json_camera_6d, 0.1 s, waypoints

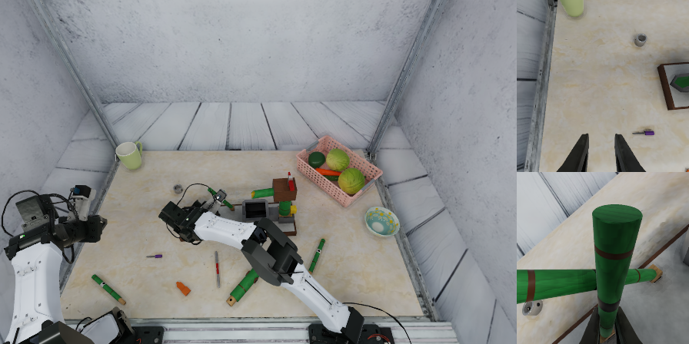R -160 120 946, 22 -31 93, 77 63 2, 13. L -461 146 774, 3 -3 100, 100 2 -3, 26. Camera 881, 0 -65 -76
{"right": {"position": [-0.160, 0.120, 0.946], "rotation": [0.595, -0.710, -0.377, 0.773, 0.634, 0.025], "gripper": 0.013}, "left": {"position": [-0.461, 0.146, 0.774], "rotation": [0.018, -0.999, -0.026, 0.999, 0.019, -0.027], "gripper": 0.026}}

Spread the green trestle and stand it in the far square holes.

{"right": {"position": [-0.160, 0.119, 0.945], "rotation": [0.587, -0.715, -0.380, 0.779, 0.626, 0.028], "gripper": 0.000}, "left": {"position": [-0.460, 0.147, 0.774], "rotation": [0.016, -1.000, -0.019, 0.999, 0.016, -0.033], "gripper": 0.026}}
